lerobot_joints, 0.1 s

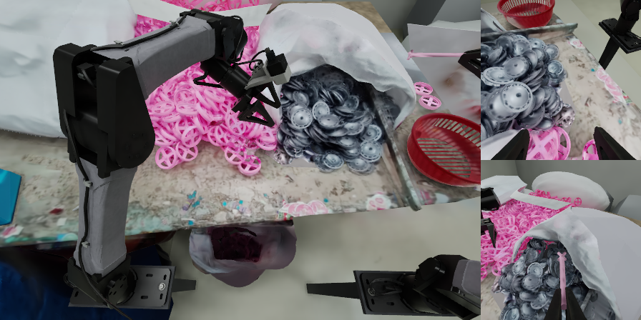R joints -33 80 71 -31 -67 -40, 369 -361 304, 76 61 -24, 63 -77 3, 5. L joints -25 130 121 -70 56 77, 367 -18 162, -27 -78 -56, -95 32 1, 65. Camera 6 52 522, 53 1 -85, 2 -100 0
{"right_j1.pos": -33.2, "right_j2.pos": 80.1, "right_j3.pos": 71.4, "right_j4.pos": -30.9, "right_j5.pos": -66.6, "right_j6.pos": -40.3, "right_grip.pos": 6, "left_j1.pos": -25.2, "left_j2.pos": 130.2, "left_j3.pos": 121.0, "left_j4.pos": -69.9, "left_j5.pos": 56.2, "left_j6.pos": 76.9, "left_grip.pos": 71}

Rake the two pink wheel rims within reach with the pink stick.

{"right_j1.pos": -23.4, "right_j2.pos": 74.7, "right_j3.pos": 63.4, "right_j4.pos": -33.6, "right_j5.pos": -67.2, "right_j6.pos": -42.5, "right_grip.pos": 0, "left_j1.pos": -25.2, "left_j2.pos": 130.2, "left_j3.pos": 121.0, "left_j4.pos": -69.9, "left_j5.pos": 56.2, "left_j6.pos": 76.9, "left_grip.pos": 72}
